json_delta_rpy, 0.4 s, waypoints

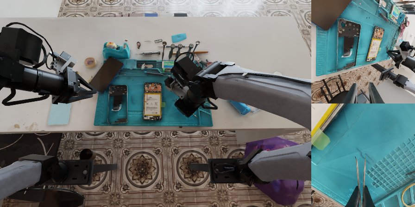R 227 -133 24, 7 4 -100, 70 -71 2, 6. L 235 187 146, 13 -63 -77, 21 -74 64, 20. Camera 29 -11 585, 36 -1 -93, -1 -100 1

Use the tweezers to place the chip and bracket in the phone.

{"right": {"position": {"x": 5.8, "y": 5.4, "z": -9.0}, "rotation": {"roll": 1.9, "pitch": -0.8, "yaw": 0.7}, "grip": 0.04}, "left": {"position": {"x": 0.6, "y": -0.2, "z": 0.4}, "rotation": {"roll": -0.1, "pitch": 0.1, "yaw": -0.3}, "grip": 0.22}}
